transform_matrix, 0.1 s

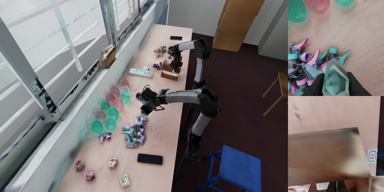R 218 -439 72, -8 -5 -100, -98 21 7, 3. L 366 142 133, 45 -22 -86, -42 -91 1, 40. Camera 195 756 949, 19 -66 -73, -96 -27 0
right matrix: -0.206 -0.975 -0.083 0.218 -0.976 0.211 -0.053 -0.439 0.069 0.070 -0.995 0.072; gripper: 0.003
left matrix: 0.785 -0.425 0.451 0.366 -0.362 -0.905 -0.224 0.142 0.503 0.012 -0.864 0.133; gripper: 0.040

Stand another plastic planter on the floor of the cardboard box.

right matrix: -0.200 -0.979 -0.051 0.232 -0.976 0.203 -0.073 -0.450 0.082 0.035 -0.996 0.068; gripper: 0.000
left matrix: 0.759 -0.466 0.454 0.355 -0.392 -0.885 -0.251 0.071 0.519 0.013 -0.855 0.130; gripper: 0.022
